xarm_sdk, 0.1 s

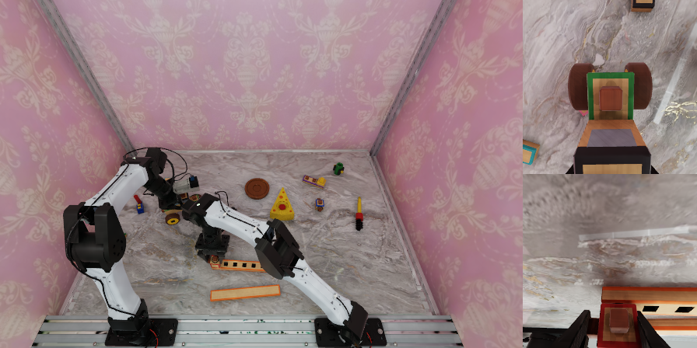R 207 112 34, -33 4 -94, -8 -100 -1, 42. L 388 248 106, 10 -28 -95, -94 -34 0, 31. Camera -114 -57 872, 64 1 -77, 0 -100 -1
right.set_servo_cartesian([206.7, 111.7, 34.5, -179.1, 19.1, -4.5])
right.set_gripper_position(387)
left.set_servo_cartesian([388.0, 248.0, 105.8, -179.8, -17.6, -70.4])
left.set_gripper_position(286)

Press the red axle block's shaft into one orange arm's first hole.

right.set_servo_cartesian([206.7, 111.7, 34.4, -179.1, 19.1, -4.4])
right.set_gripper_position(312)
left.set_servo_cartesian([387.9, 248.0, 105.7, -179.8, -17.6, -70.6])
left.set_gripper_position(189)
